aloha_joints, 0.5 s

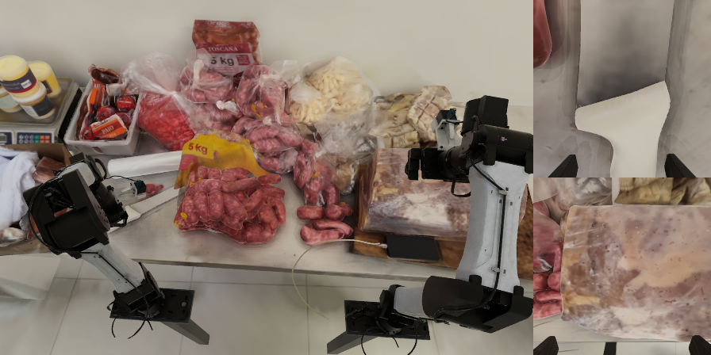R joints -12 77 97 -84 -5 -11, 275 -355 306, 44 0 -90, -1 -100 0, 95. L joints 35 100 58 -47 1 86, 243 476 28, 3 1 -100, -78 -62 -3, 64. Camera -159 -8 914, 54 4 -84, 6 -100 0
[0.610, 1.739, 1.013, -0.816, 0.017, 1.499, 0.67, -0.214, 1.349, 1.696, -1.471, -0.085, -0.189, 1.00]

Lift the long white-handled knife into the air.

[0.609, 1.765, 0.984, -0.791, 0.038, 1.518, 0.64, -0.214, 1.349, 1.696, -1.471, -0.085, -0.189, 1.00]
